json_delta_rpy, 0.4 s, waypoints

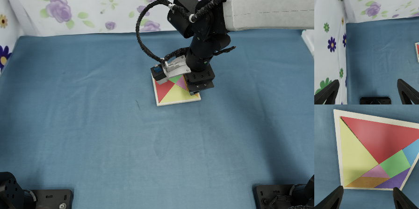R 318 -79 42, 9 5 -100, 96 25 10, 78. L 277 351 316, 46 -1 -89, -2 -100 0, 94. Camera -5 31 497, 47 -3 -88, -2 -100 3

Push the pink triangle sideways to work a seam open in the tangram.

{"right": {"position": {"x": -8.8, "y": 4.8, "z": -4.5}, "rotation": {"roll": -0.6, "pitch": 0.2, "yaw": 0.1}}}
